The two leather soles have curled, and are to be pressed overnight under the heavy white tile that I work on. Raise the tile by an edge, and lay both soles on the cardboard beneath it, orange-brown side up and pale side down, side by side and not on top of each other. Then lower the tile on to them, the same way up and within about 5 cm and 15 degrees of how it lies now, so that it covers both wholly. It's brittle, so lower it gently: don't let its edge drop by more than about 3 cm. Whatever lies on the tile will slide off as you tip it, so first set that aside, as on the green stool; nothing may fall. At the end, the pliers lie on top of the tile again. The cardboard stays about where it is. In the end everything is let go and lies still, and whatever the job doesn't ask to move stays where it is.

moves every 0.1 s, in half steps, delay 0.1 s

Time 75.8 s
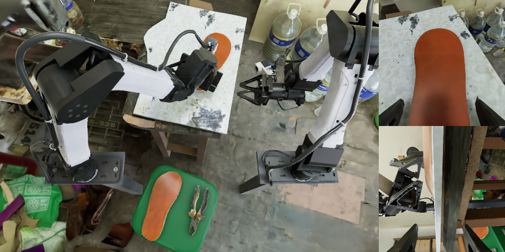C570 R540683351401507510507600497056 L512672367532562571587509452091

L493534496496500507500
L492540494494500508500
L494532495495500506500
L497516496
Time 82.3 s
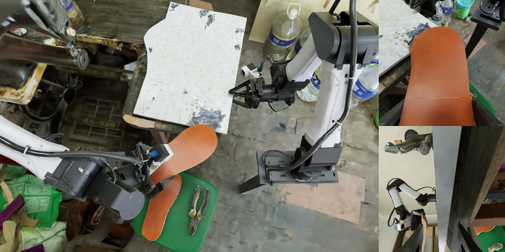C570 R531682344400504496505600497041 L484662284565565540552500415081

R501500503503500499460
R501502503503500499484
R500500504502500501490
R501500503502500501490
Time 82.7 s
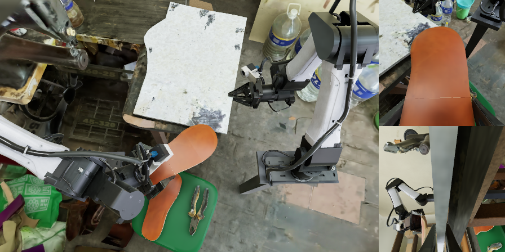C570 R531682344400505496505600497010 L484662284565565540552500415081

R501500503502500501490
hold
hold
R498486512506500501490
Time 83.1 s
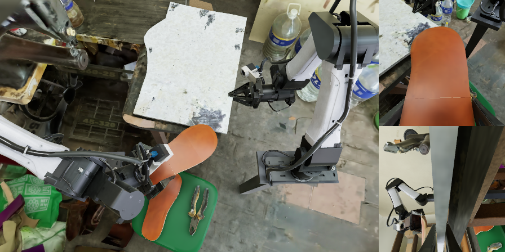C570 R531682344400505496505600497010 L484662284565565540552500415081

R500470522509500500490
R499448529513500498490
R498426538516500495490
R496398543519500494490
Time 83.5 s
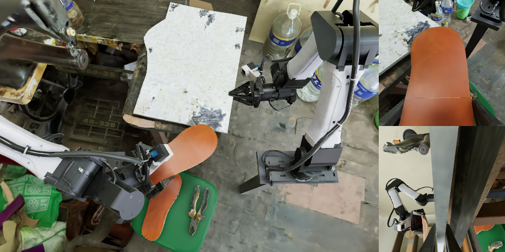C570 R531679345400509496509600496010 L484662284565565540552500415081

R491374547522500498490
R487358545518502496490
R483352536514502496490
R480344530506502497490
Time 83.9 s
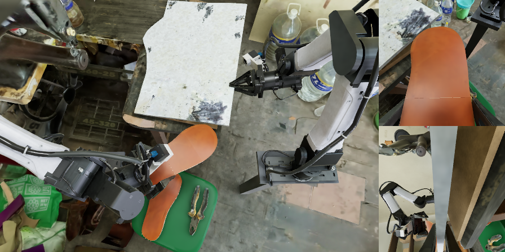C570 R530667348403522496522597497010 L484662284565565540552500415081

R475344525504502497491
R473342526503502499491
R470340527505502498491
R465338529507500499491
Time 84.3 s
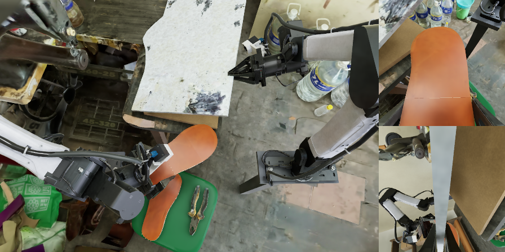C570 R527653348406534495534593487010 L484662284565565540552500415081

R462338530508500497491
R457338530510500498491
R454336528511500497491
R449336528510500498491
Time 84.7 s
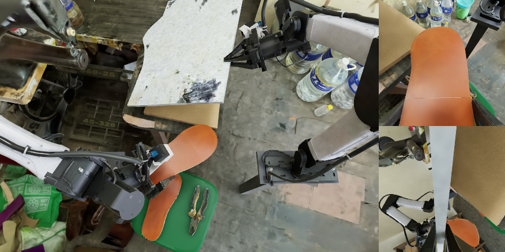C570 R522640351411545492546587480010 L484662284565565540552500415081

R448334527510500498491
R445338528511500501491 L495504527503490499490
R440342532510500503491 L490508553508482497490
R437350535509498505491 L480518602515462497490
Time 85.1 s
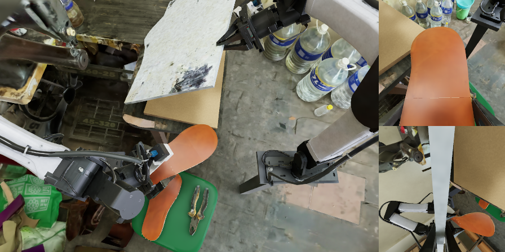C570 R515626353419557490558577474009 L484662286564564542555499417081

R432350534509498505491 L470522638522448498490
R436358532510498507491 L462526658528436503490
R439366527511500510491 L457530660529434509490
R444420525499500506491 L454538643525440517490
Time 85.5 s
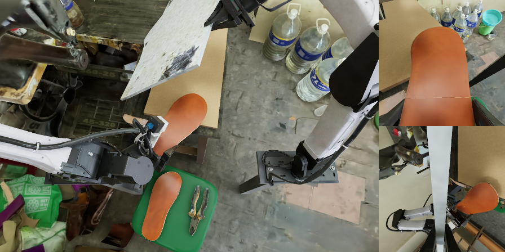C570 R508615359426566487566569469009 L482665310550556566580499441081

R448468522487498502491 L452540626519448519490
R459480517489498508492 L461530592513462518490
R467486512493500510492 L466524566510474516490
R470490505494498511492 L479510536506486510490
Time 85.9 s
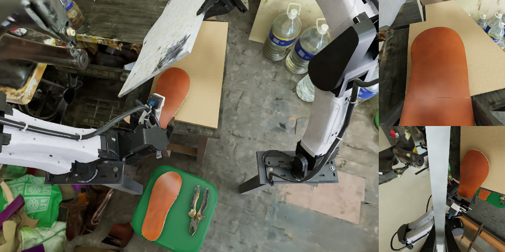C570 R505613361428568485568565467009 L477672326528554580592508462081

R471490503494498511492 L487502520505492507490
R471490503496498512492 L491498513504496505490
R471490503494498511492 L492496511504496505490
R471490503494498511492 L490498511503496504490
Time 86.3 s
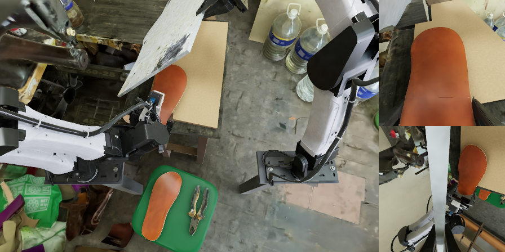C570 R505612361428568484568565467009 L476672328527553580593509463081

R471490503496498512492 L491500509502496505490
R471492503496498512492 L492500507503496504490
R472492501494498511492 L495498504
R472492501494498511492 L498498504
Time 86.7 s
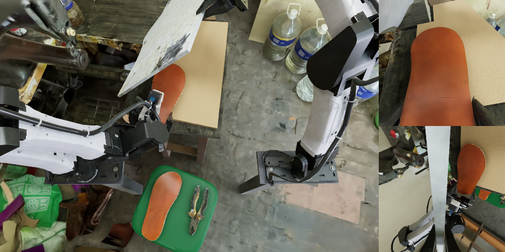C570 R505612361428568484568565467009 L475672329524553581593511465081

R471492503496500512492
R471492503494500511492
R472492501494498511492
R474492502496498512492
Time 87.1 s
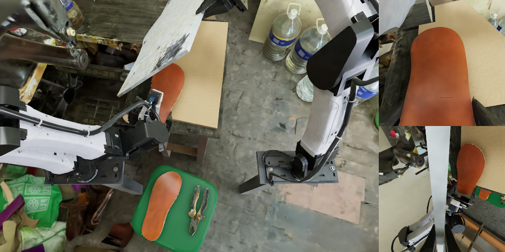C570 R504612361428568484568565467009 L475672329524553582593512465081

R472492501496498512492
R474492502494498511492 L510498523
R474492502494498511492 L516500547
R474492502496498512492 L527502569497502501490
R472492501496498512492 L540506575494508503490
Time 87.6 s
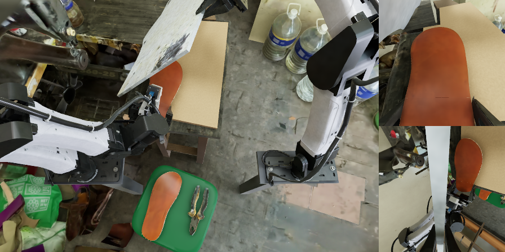C570 R504612361428568484568565467009 L474672336519552583595512471081

R474492502494498511492 L543512568492512503490
R474492502494498511492 L544518557493514501490
R474492502494498511492 L537524533493514501490
R474492502496498512492 L532524517493514501490
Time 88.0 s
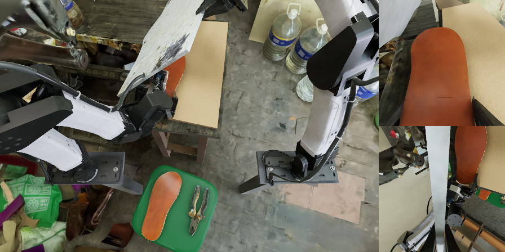C570 R504612361428568484568565467009 L478675348518554582595513471081

R474492502496498512492 L527514505495512497490
R474492502494498511492 L524506501496510495490
R472492501494498511492 L519504499496508495490
R474492502496498512492 L518504496496508495490
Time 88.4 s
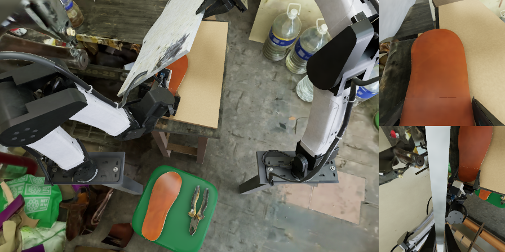C570 R504612361428568484568565467009 L479677349519555582594514469081

R472492501496498512492 L518504496496508495490
R472492501494498511492 L518504496496508495490
R474492502494498511492 L517504498497506496490
R474492502496498512492 L513502498497506496490
R474492502496498512492 L508502497
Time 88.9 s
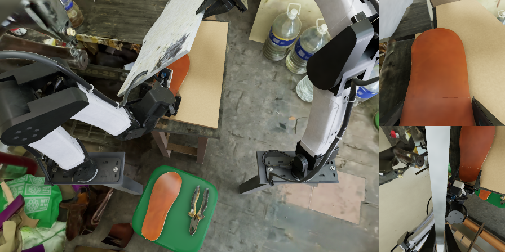C570 R504612361428568484568565467009 L480677349521555581594512467081

R474492502494498511492 L504500497
R472492501494498511492 L501500498
R474492502496498512492
R474492502496498512492
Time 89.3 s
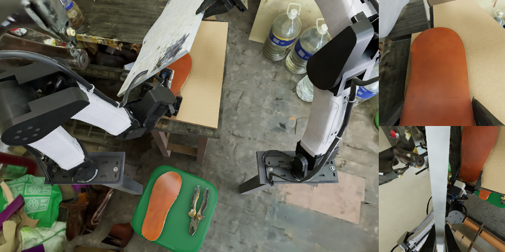C570 R504612361428568484568565467009 L481677348523556580593511465081

R472492501494498511492
R472492501494498511492
R474492502494498511492
R474492502496498512492
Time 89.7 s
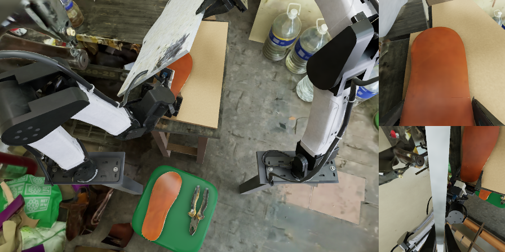C570 R504612361428568484568565467009 L481677348523556580593511465081

R474492502496498512492 L498500499502498501514
R472492501494498511492 L498500499502498501512
R474492502494498511492 L497500501500498500510
R474492502496498512492 L495500502
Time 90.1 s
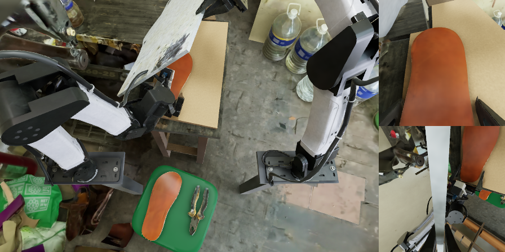C570 R504612361428568484568565467009 L481677348524556580593511465091

R474492502496498512492
R472492501494498511492
R474492502494498511492 L501488503504498497500
R474492502496498512492 L504476505505498494500
R474492502496498512492 L506466505507498490500
R472492501494498511492 L507458508508498489500
R474492502494498511492 L495466475505498491500
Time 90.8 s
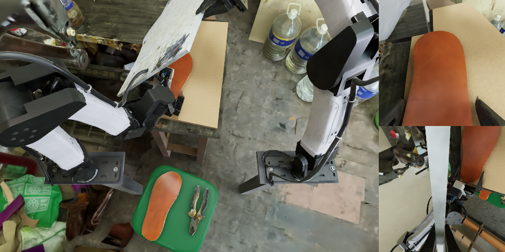C570 R504612361428568484568565467009 L482674349525553581593509466091

R474492502496498512492 L481476441500496496500
R474492502496498512492 L465480394498498499500
R472492501494498511492 L453478369499496497500
R474492502494498511492 L460470366502514501500
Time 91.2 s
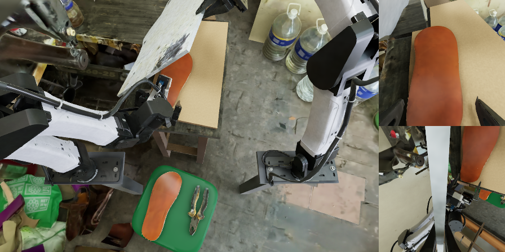C570 R504612361428568484568565467009 L478672332525558578591515460091

R474492502494498511492 L471464374503528504500
R474492502496498512492 L491472396499544515500
R474492502496498512492 L507484413494554524500
R472492501494498511492 L519496424491560534500
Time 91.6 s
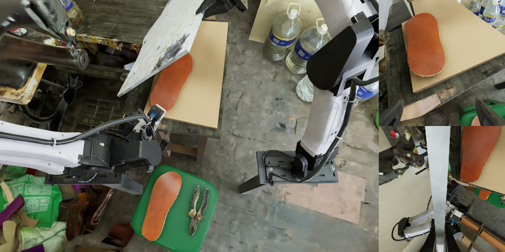C570 R504612361428568484568565467009 L473669313535563570576524440091

R474492502494498511492 L534500423490570540500
R474492502496498512492 L539508421490576545500
R474492502496498512492 L536516419490580549500
R474492502494498511492 L533526420490582553500
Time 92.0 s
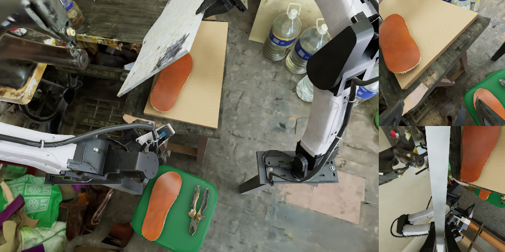C570 R504612361428568484568565467009 L477670302541574553545535418091

R474492502494498511492 L529534418489582555500
R474492502496498512492 L527542419487584554500
R474492502496498512492 L527544419486586553500
R474492502494498511492 L524548420482588552500
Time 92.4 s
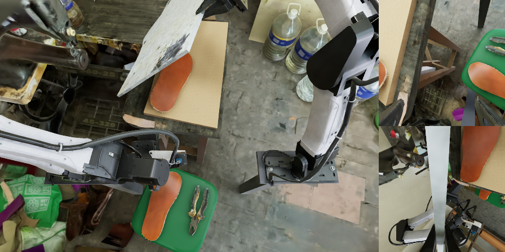C570 R504612361428568484568565467009 L479678292531588535498538407091

R472492501494498511492 L526550421479588548500
R474492502496498512492 L521554421474590545500
R474492502496498512492 L521556421471590541500
R474492502494498511492 L519560420464590538500
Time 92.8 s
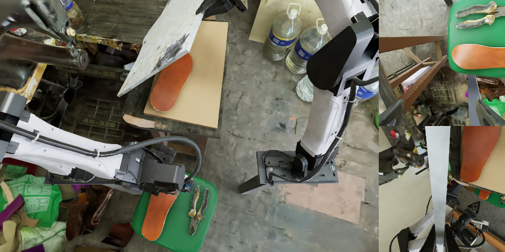C570 R504612361428568484568565467009 L481688282515597517451522415091

R474492502494498511492 L517564421459590535500
R474492502496498512492 L511568422453588529500
R472492501496498512492 L507570422446588526500
R474492502494498511492 L498572422441586519500
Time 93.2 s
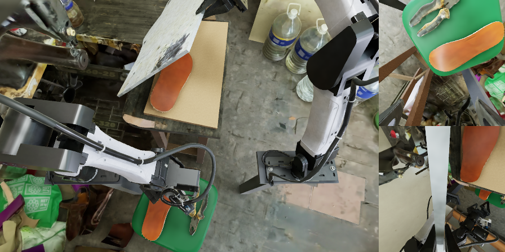C570 R504612361428568484568565467009 L482700273496600495419494442091

R474492502494498511492 L493574422434584513500
R472492501496498512492 L480574422428580503500
R474492502496498512492 L473576423421576495500
R474492502494498511492 L458574426415570485500
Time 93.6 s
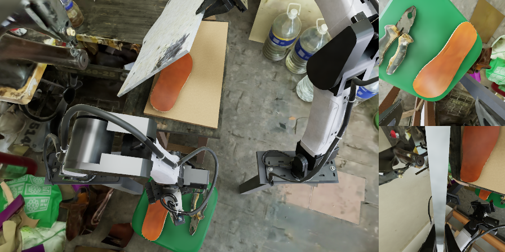C570 R504612361428568484568565467009 L479715264482594470405476481091

R472492501494498511492 L448572427413564477500
R472492501496498512492 L445568433416554471500
R474492502496498512492 L443564436422546468500
R474492502494498511492 L463550449440530473500
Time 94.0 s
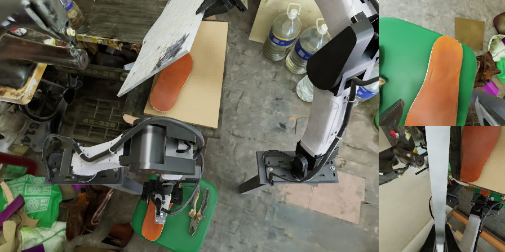C570 R504612361428568484568565467009 L472729257479582446402483513091

R472492501494498511492 L482536461457518479500
R474492502496498512492 L499512472471508487500
R474492502496498512492 L501498480479504493500
R474492502494498511492 L501490485484500496500
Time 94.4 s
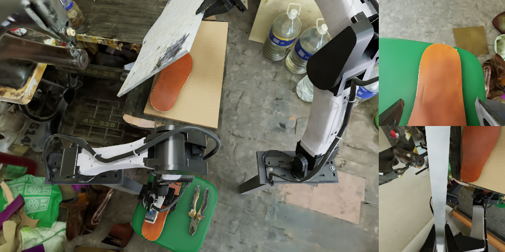C570 R504612361428568484568565467009 L469737253480573435403497526091

R472492501494498511492 L498490487487498500500
R472492501496498512492 L494492490488498501500
R474492502496498512492 L494492490488498501500
R474492502494498511492 L494494490490498502500
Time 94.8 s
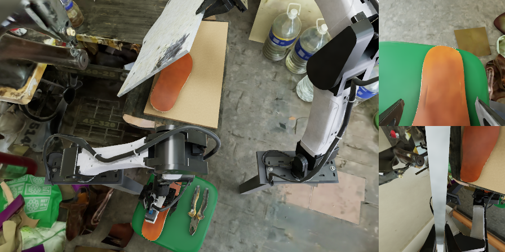C570 R504612361428568484568565467009 L469736253481571433403499526091

R474492502494498511492 L495494493495498502500
R474492502496498512492 L497496496
R472492501496498512492
R472492501494498511492
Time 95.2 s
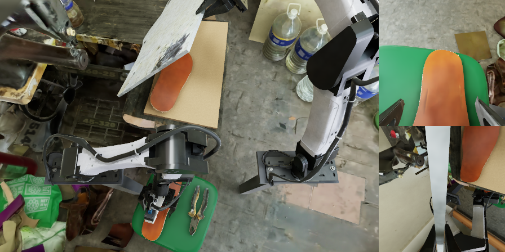C570 R504612361428568484568565467009 L469736252482569430403499525091

R474492502494498511492
R474492502496498512492 L494512495499500502500
R474492502496498512492 L492524489
R474492502494498511492 L486530488496498503500
R474492502494498511492 L494532490
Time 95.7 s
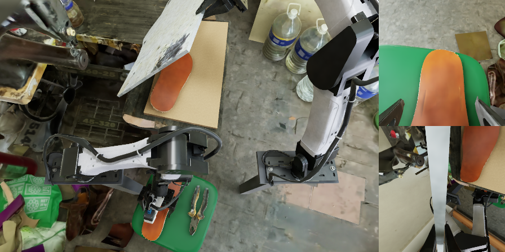C570 R504612361428568484568565467009 L467739251482569430403500524091

R474492502496498512492 L499520493
R474492502496498512492 L503510495
R474492502494498511492 L505502496
R474492502494498511492 L505502496
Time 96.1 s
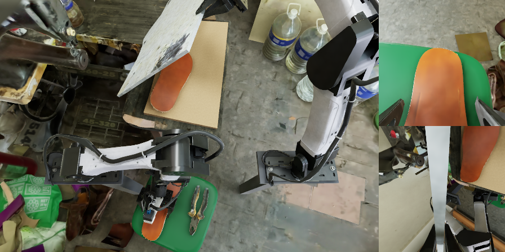C570 R504612361428568484568565467009 L467741251482568429403499523091

R474492502496498512492 L503502495
R474492502496498512492 L505502496
R474492502494498511492 L502502496
R474492502494498511492
R472492501496498512492
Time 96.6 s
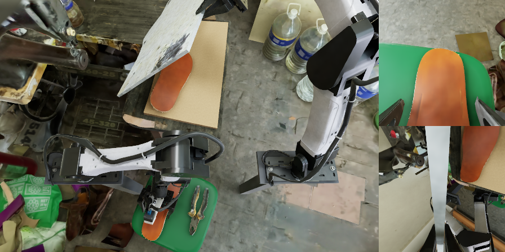C570 R504612361428568484568565467009 L467741250482568429403499524091

R474492502496498512492
R474492502494498511492
R472492501494498511492 L500516500
R472492501496498512492 L500532500
R474492502496498512492 L499526502
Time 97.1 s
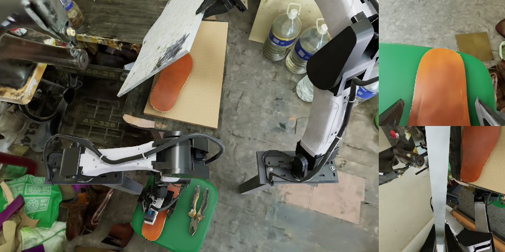C570 R504612361428568484568565467009 L468743250482568429403500524091

R474492502494498511492 L497510501
R474492502494498511492
R474492502496498512492
R474492502496498512492
R474492502494498511492
R474492502494498511492
R474492502496498512492
R474492502496498512492 L502502501
R474492502494498511492 L502504501
R474492502494498511492 L502504501
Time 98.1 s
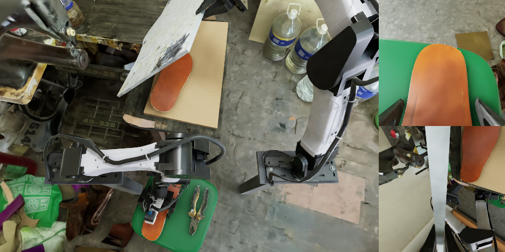C570 R504612361428568484568565467009 L467745250482568429403499524091

R474492502496498512492 L500504500
R474492502496498512492 L497504501
R472492501494498511492 L496504500
R474492502494498511492 L496502500
R474492502496498512492 L497502501
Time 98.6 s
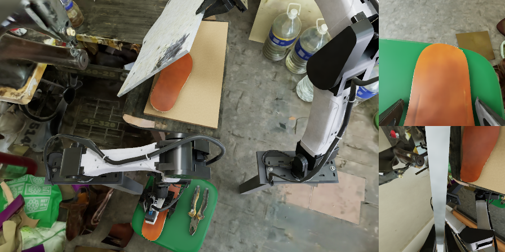C570 R504612361428568484568565467009 L468745250482568429403499524091

R472492501496498512492
R474492502494498511492
R474492502494498511492
R474492502496498512492
R474492502496498512492
R474492502494498511492
R472492501494498511492
R474492502496498512492
R474492502496498512492
R472492501494498511492
R472492501494498511492
R474492502496498512492
R474492502496498512492
R474492502494498511492
R474492502494498511492
R474492502496498512492 L499502502499500502460
R474492502496498512492 L499502502499500502460
R472492501494498511492 L499502502502500501460
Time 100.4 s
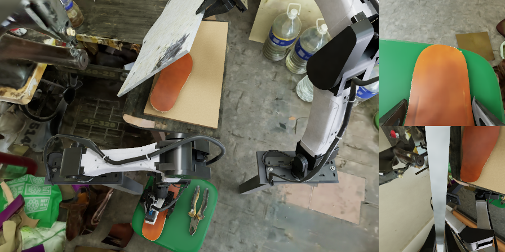C570 R504612361428568484568565467009 L468745250482567428403499524082

R474492502494498511492 L499502502502500501460
R474492502496498512492 L499502502502500501460
R474492502496498512492
R474492502494498511492
R474492502494498511492
R474492502496498512492
R474492502496498512492
R474492502494498511492
R472492501494498511492
R474492502496498512492
R474492502496498512492 L499488502
R474492502494498511492 L498474504
R474492502494498511492 L501450503
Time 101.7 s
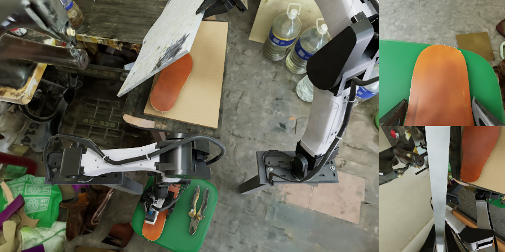C570 R504612361428568484568565467009 L467745250482567428403499524082

R474492502496498512492 L504424502
R474492502496498512492 L531390505508492502490
R474492502494498511492 L558368510519486503490
R474492502494498511492 L585362522537472506490
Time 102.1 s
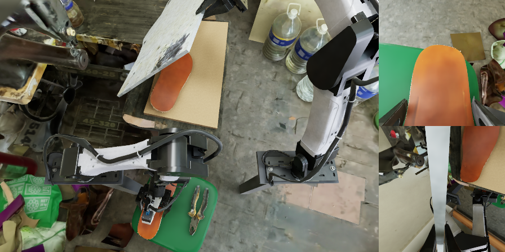C570 R504612361428568484568565467009 L467732252478572434403491522082

R474492502496498512492 L598368533555458511490
R474492502496498512492 L588374544562442510490
R474492502494498511492 L580376553564430507490
R472492501494498511492 L566378559560420498490
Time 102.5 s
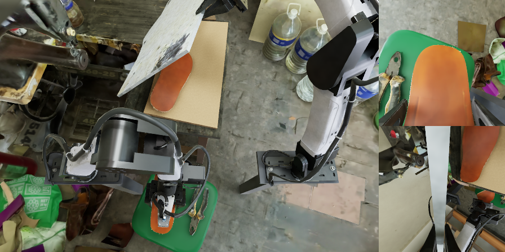C570 R504612361428568484568565467009 L481710259486589456401483497082

R474492502496498512492 L558378562557414491490
R474492502496498512492 L550382565549410485490
R474492502494498511492 L543384568544408480490
R474492502494498511492 L542388570536406474490
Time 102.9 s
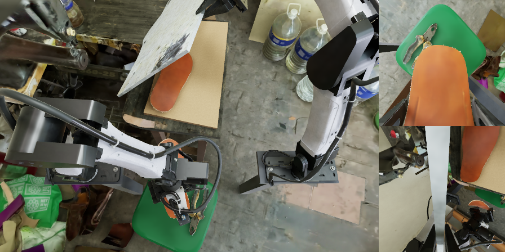C570 R504612361428568484568565467009 L489692269505598482411496454082

R474492502496498512492 L545388569531404467490
R474492502496498512492 L551388570526404459490
R474492502494498511492 L551390570521404455490
R474492502494498511492 L551394574516404452490
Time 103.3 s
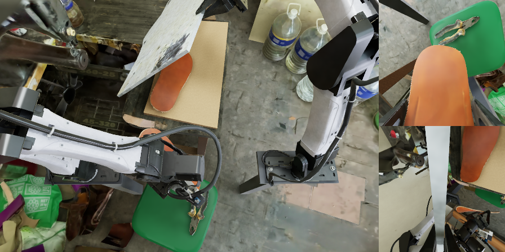C570 R504612361428568484568565467009 L493677280522597505442517420082

R474492502496498512492 L548398577514404451490
R474492502496498512492 L545408582510402451490
R474492502494498511492 L541418589508402450490
R474492502494498511492 L537432596506400449490
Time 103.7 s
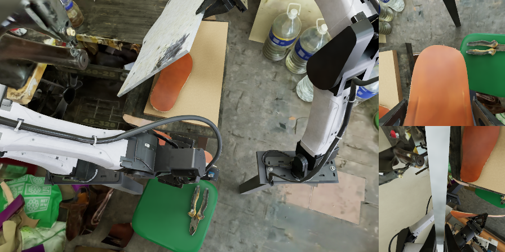C570 R504612361428568484568565467009 L498668291532591526487531406082

R474492502496498512492 L538438599506402446490
R474492502496498512492 L538452604506402449490
R474492502494498511492 L535468606505402453490
R474492502494498511492 L530482611506402454490
